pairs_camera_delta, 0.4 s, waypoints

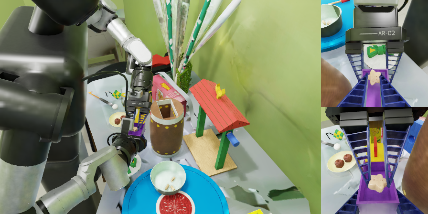R -101 112 1032, 15 -30 94, 99 11 -12, 52. L -99 83 1003, -13 97 -22, -99 -10 12, 21. Camera 851, 0 -75 -67

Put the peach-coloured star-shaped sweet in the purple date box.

R: position x=+0 y=+0 z=+0 rotation rx=+0.0 ry=+0.0 rz=-0.1 grip=-41 | L: position x=+0 y=+17 z=+14 rotation rx=+0.5 ry=-0.4 rz=+0.4 grip=-9
